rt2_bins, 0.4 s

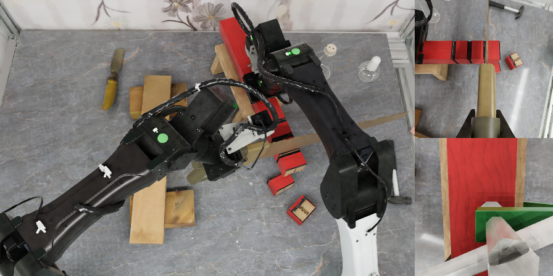R 487 -117 124, 31 11 -94, 33 -94 0, 50. L 278 -54 235, 19 -57 -80, -95 -32 0, 24. Camera -1 -1 958, 40 1 -92, 1 -100 -1

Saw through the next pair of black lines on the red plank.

0 128 128 128 128 128 128 231 89 208 125 149 148 123 255
